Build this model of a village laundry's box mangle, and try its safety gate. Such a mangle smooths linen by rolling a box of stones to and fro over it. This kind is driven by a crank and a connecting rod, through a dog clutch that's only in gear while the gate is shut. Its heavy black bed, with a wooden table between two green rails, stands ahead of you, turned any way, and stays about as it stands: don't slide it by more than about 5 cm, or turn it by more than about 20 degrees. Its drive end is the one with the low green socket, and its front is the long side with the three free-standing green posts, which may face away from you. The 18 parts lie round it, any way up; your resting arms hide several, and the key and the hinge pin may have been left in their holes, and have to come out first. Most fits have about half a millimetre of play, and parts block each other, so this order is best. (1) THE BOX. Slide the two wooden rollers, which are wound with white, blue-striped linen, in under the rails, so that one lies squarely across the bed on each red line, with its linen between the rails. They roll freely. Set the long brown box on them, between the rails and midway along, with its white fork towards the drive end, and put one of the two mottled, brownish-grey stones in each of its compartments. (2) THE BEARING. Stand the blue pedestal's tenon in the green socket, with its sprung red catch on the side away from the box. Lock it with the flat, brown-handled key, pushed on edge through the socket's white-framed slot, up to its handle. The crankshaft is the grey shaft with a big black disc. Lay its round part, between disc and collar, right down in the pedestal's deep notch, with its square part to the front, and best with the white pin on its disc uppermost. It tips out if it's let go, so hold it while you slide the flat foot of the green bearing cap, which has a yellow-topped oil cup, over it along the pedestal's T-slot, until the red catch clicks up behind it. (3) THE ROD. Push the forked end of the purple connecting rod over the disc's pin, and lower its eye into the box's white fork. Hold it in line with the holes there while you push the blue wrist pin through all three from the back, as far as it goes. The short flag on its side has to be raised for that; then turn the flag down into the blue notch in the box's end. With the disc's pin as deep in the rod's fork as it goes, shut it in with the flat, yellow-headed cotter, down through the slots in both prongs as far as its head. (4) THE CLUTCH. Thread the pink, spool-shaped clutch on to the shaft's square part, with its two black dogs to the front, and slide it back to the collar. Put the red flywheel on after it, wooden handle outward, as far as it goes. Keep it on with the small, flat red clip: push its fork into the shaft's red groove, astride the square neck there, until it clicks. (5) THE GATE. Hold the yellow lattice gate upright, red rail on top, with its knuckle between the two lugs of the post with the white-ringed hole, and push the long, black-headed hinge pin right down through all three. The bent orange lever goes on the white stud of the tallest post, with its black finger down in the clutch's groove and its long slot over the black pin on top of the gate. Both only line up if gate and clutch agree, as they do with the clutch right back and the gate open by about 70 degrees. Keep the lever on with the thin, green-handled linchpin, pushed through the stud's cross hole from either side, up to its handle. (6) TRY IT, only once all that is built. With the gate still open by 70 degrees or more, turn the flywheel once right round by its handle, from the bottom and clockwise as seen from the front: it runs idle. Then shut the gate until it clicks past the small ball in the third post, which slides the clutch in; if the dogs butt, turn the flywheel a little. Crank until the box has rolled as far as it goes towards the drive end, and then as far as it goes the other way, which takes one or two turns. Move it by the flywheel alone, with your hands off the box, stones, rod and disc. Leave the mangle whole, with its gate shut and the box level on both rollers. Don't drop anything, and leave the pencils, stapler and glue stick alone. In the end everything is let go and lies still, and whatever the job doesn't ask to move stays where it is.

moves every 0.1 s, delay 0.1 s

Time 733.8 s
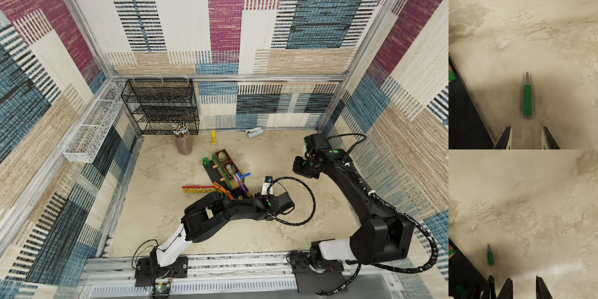C551 R581677363493592538594519473022 L547711350509571570599500488028

L502504506
L504508513500500499500
L505513517
L505514519
L506507517
L508501515500501497500
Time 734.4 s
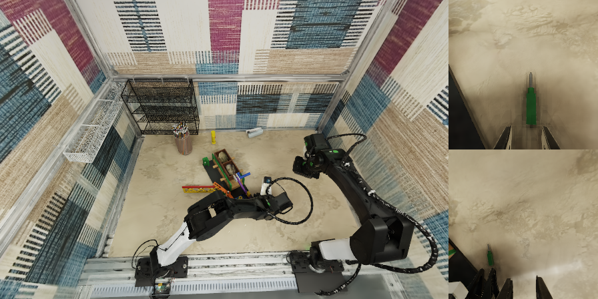C551 R581677363493592538594519473022 L545718354506571570599502489028

L510499513500502497500
L510500512500502497500
L509502511500502498500
L507503510
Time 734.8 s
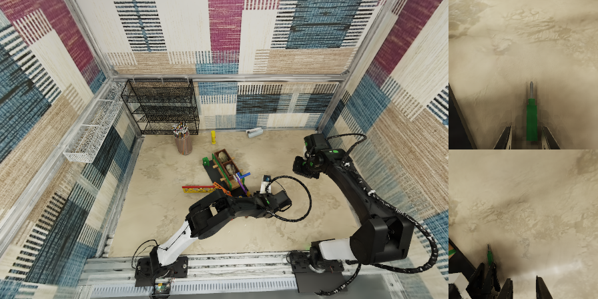C551 R581677363493592538594519473022 L546719356507570571599501489028

L507503510
L506502511499501498500
L506501509
L506500507
